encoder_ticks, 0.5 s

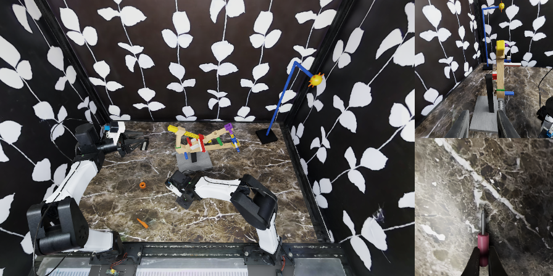R joints 58 111 71 -31 0 -2, 222 50 17, 16 26 -95, 86 -51 1, 11. L joints 12 82 59 6 78 23, 367 217 303, 40 -91 -7, -91 -39 -10, 32. Camera -118 -48 892, 64 -1 -77, 0 -100 1
2705,3316,2859,1690,2050,2022,11,2186,2985,2721,2118,2939,2306,32

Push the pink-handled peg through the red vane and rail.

2706,3307,2869,1663,2052,2021,0,2186,2985,2721,2117,2937,2306,32
